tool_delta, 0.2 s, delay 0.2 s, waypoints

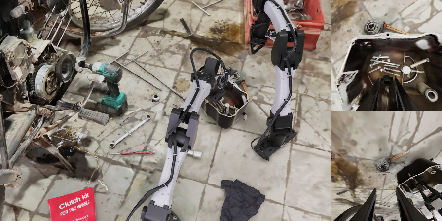R 379 1063 1250, -11 99 -2, -14 -3 -99, 38. L 217 1167 1080, 38 80 46, 63 14 -77, 27. Camera 1261, 0 76 65, 100 0 0

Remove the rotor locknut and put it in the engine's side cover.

R500500500500500501501 L502499502501500499498
